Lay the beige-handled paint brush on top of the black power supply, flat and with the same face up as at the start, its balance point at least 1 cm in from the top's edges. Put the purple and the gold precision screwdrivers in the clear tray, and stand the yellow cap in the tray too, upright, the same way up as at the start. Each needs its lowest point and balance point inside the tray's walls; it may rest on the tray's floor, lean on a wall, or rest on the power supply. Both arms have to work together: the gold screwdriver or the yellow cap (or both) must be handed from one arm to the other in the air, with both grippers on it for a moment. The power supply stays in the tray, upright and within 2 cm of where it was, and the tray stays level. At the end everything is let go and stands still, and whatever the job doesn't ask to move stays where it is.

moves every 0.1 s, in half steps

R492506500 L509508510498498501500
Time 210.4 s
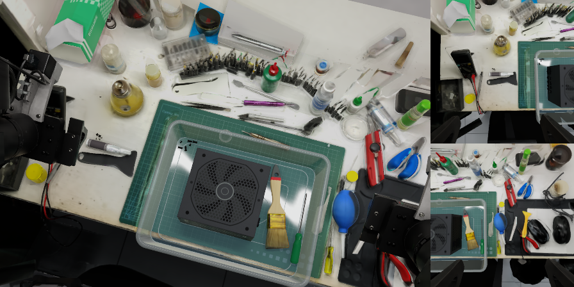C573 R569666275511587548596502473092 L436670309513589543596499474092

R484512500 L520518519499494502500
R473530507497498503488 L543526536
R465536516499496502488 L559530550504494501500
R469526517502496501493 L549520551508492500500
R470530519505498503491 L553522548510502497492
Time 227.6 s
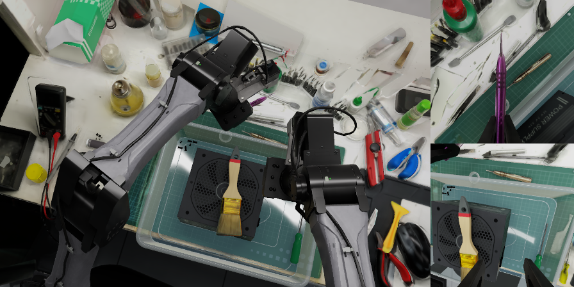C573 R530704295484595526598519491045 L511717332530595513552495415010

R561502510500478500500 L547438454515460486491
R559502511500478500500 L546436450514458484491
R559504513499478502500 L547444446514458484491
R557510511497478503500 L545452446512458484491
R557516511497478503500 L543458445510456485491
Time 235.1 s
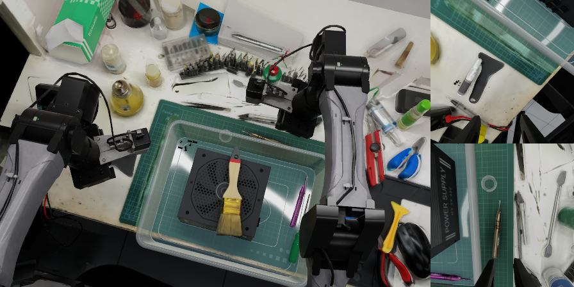C573 R532720329466594503527506596022 L444713303509599506531503405047

R481544499497486497500 L415512494494540510500
R483548498497486497500 L409510500497540513507
R485550498496488495500 L412506505499542513507
R485548500496488495500 L412502512502544514500
R486538502498490494500 L437496511503536510500
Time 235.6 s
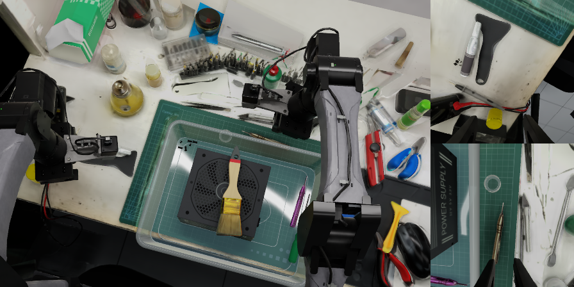C573 R530723329465594501521507597022 L428716304504600502515501401053

R488538503498490494500 L436496516505530509500
R490534503500492494500 L430498517506528507500
R490534503500492494500 L418500520506524507500
R490532503500492494500 L427498520507522509500
R492530500498494494500 L442496514506518507500
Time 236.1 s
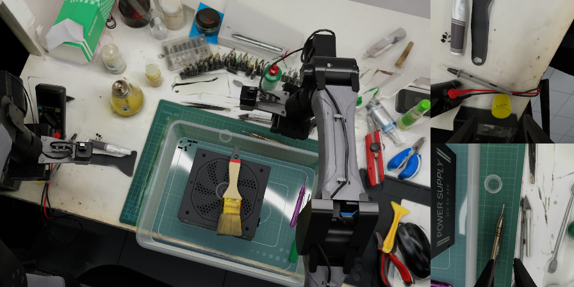C573 R530725329465594500518506598022 L414721306500600499502499400053

R492530500498494494500 L455496508505514505500
R492532500498496494500 L457496501505508503500
R491532498498496494500 L463496500502506501500
R491532498496496495500 L470498496
R491528498498496494500 L476498494
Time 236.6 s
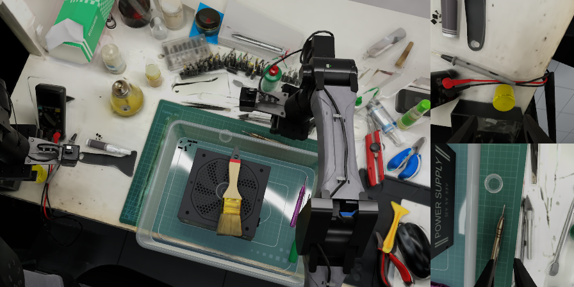C573 R529726329465594500517507598022 L408723306500600500499500400053

R492524500498496494500 L478496494500504500500
R492524500498496494500 L479498493
R494520500498496494500 L481500491
R499518498 L483498492
R504514499 L487494491
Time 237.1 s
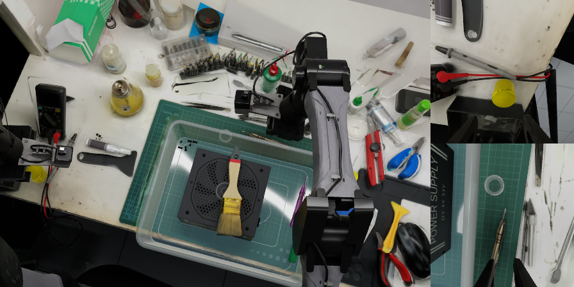C573 R528729329467595499515507599022 L404724306500600500498500400053

R504508499 L492494492
L495494491
L497494490
L497494490
L497494490
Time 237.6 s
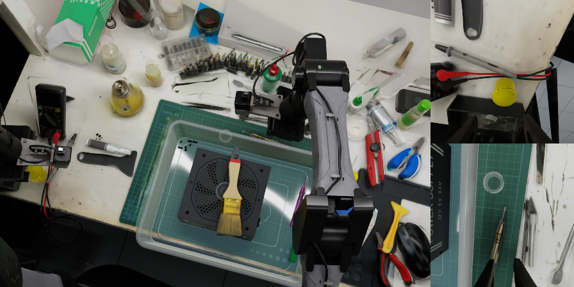C573 R528730329468595498515507599022 L403724306500600500498500400053

L497494490
L500494492
L502494491
L502494493
L502494493
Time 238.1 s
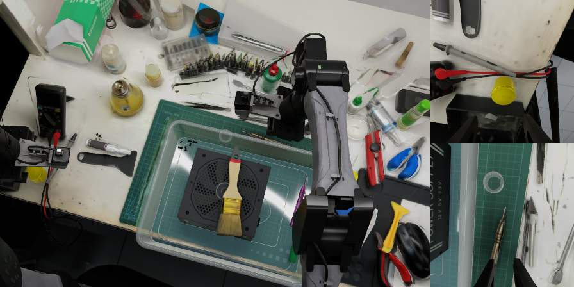C573 R528730329468595498515507599022 L403724306500600500497500400053

L502494493
L502494493
L502494493
L503494495
L501496498
hold
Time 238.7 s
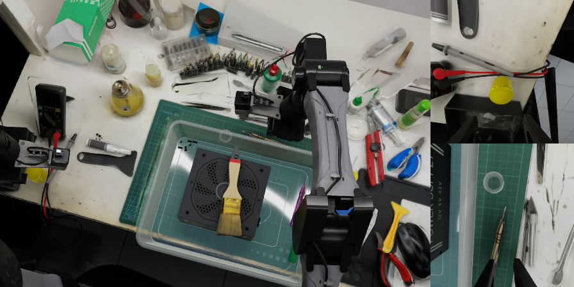C573 R528730329468595498515507599022 L403724305500600500497500400053

hold
hold
R492500494493502504500 L500520500500498500505
R484504488486504508500 L498540499500498500505
R480518487481504507500 L498554499
R477526485479504508500 L493554512
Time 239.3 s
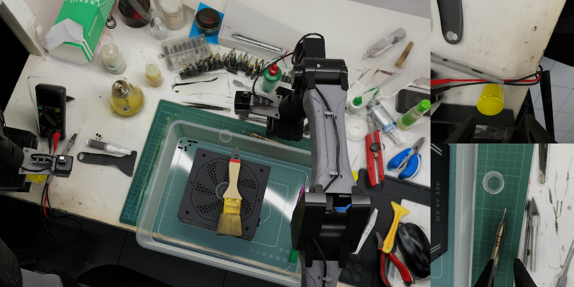C573 R528732329467594495515511598022 L404728301501600496497496400058

R479522483481504505500 L490544524507498504500
R479516485483504505500 L487538528509500504500
R478510489487504504500 L487538528507500502500
R481508491491504505500 L490538524
R482508488491504505500 L492538523
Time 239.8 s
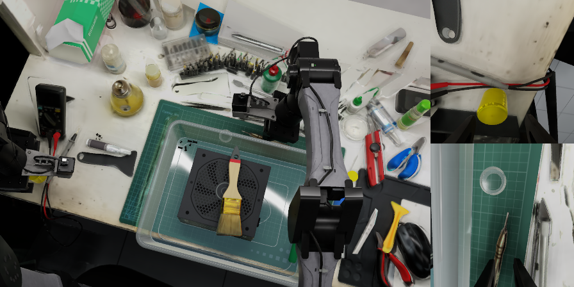C573 R527737328467594489516517597022 L403732302500600498498498400058

R482510488491504505500 L493536519
R483514490490502503500 L493534519
R481520491490502503500 L494534516
R483520490492502502500 L494532516
R483510492494502502500 L494530516
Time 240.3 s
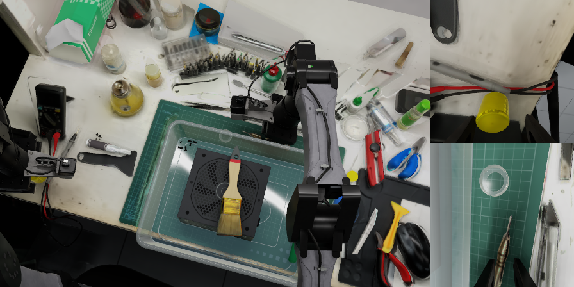C573 R526740327467593487516519597022 L403734303500600499498499400058

R486504495 L494526516
R486504495 L494524516
R486504495 L495522514
R486504495 L495522514
R488502495 L497518511
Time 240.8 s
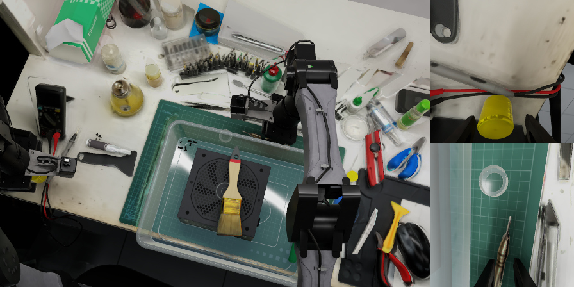C573 R526740327467593487517519597022 L403736304500600499498499400058

R488504495 L498510509
R488504495 L498504507
R488504495
R488504495
R490504494
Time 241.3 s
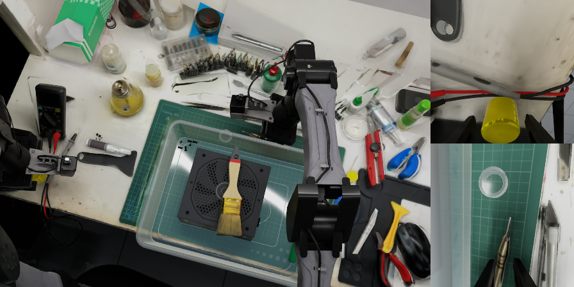C573 R526740327466593487517520596022 L402737305500600500498500400058

R490504494
R491504496
R491504496498498501478 L501500498500500500468
R491504496498498501478 L501500498500500500468
R495502497498500501493 L501500498500500500484
R502502499498502501495 L501494498500498500491
